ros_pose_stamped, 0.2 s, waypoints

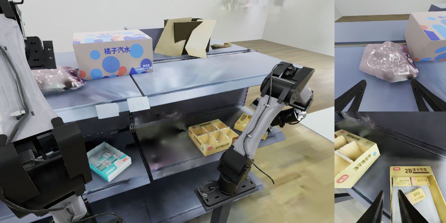R 219 -531 59, 68 38 -63, 50 -86 3, 31. L 271 268 433, 85 0 -52, -2 -100 -2, 92. Camera -312 118 583, 79 -32 -52, -37 -93 0
right_pose: {position: {x: 0.2190, y: -0.5308, z: 0.0594}, orientation: {x: -0.869, y: -0.241, z: -0.420, w: 0.101}}
right_gripper: {position: 0.0313}
left_pose: {position: {x: 0.2707, y: 0.2682, z: 0.4333}, orientation: {x: -0.872, y: 0.014, z: -0.489, w: 0.006}}
left_gripper: {position: 0.0920}

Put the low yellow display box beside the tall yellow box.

right_pose: {position: {x: 0.2183, y: -0.5327, z: 0.0516}, orientation: {x: -0.869, y: -0.246, z: -0.418, w: 0.099}}
right_gripper: {position: 0.0320}
left_pose: {position: {x: 0.2707, y: 0.2682, z: 0.4335}, orientation: {x: -0.872, y: 0.014, z: -0.489, w: 0.006}}
